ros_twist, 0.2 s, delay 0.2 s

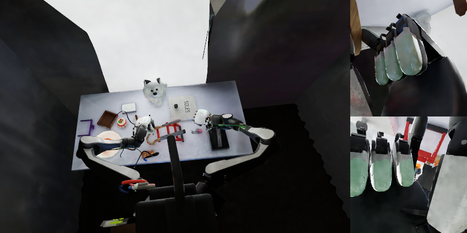R 370 -222 99, -32 15 -94, -63 -77 10, 33, tips 29 96 69, 35 40 76, 15 70 -3, 30 67 -19, 44 66 -31. L 402 101 65, 2 -50 -86, 99 13 -5, 11, tips 9 -91 84, 7 -54 87, 16 -80 19, 36 -79 13, 54 -79 7. Camera -182 -5 1281, 48 -3 -88, -9 -100 -1

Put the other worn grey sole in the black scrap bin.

right_twist: {linear: {x: -0.051, y: 0.201, z: 0.076}, angular: {x: 0.00, y: -0.16, z: -1.14}}
right_gripper: {position: 0.044}
right_thumb: {thumb_x: -0.001, thumb_y: 0.005, thumb_z: 0.001}
right_index: {index_x: 0.000, index_y: -0.007, index_z: 0.002}
right_middle: {middle_x: 0.000, middle_y: 0.000, middle_z: 0.000}
right_ring: {ring_x: 0.000, ring_y: 0.000, ring_z: 0.000}
right_little: {little_x: 0.000, little_y: 0.000, little_z: 0.000}
left_twist: {linear: {x: 0.000, y: 0.000, z: 0.000}, angular: {x: 0.00, y: 0.00, z: 0.00}}
left_gripper: {position: 0.000}
left_thumb: {thumb_x: 0.000, thumb_y: 0.000, thumb_z: 0.000}
left_index: {index_x: 0.000, index_y: 0.000, index_z: 0.000}
left_middle: {middle_x: 0.000, middle_y: 0.000, middle_z: 0.000}
left_ring: {ring_x: 0.000, ring_y: 0.000, ring_z: 0.000}
left_little: {little_x: 0.000, little_y: 0.000, little_z: 0.000}
